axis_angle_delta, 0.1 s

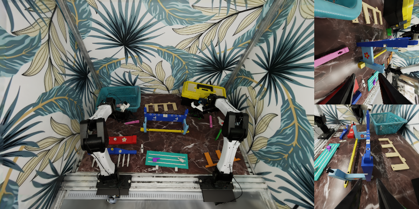R 420 -191 135, 4 86 -51, 100 -5 0, 34. L 373 228 126, 17 -74 -65, -12 -67 73, 52. Camera -114 68 893, 63 -1 -78, 0 -100 2

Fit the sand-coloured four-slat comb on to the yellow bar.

right position: -0.2 -0.3 0.1; rotation: -0.13 -0.77 0.63 0.4; gripper: 3.4
left position: 1.2 0.5 2.9; rotation: 0.87 -0.48 0.13 8.6; gripper: 5.2
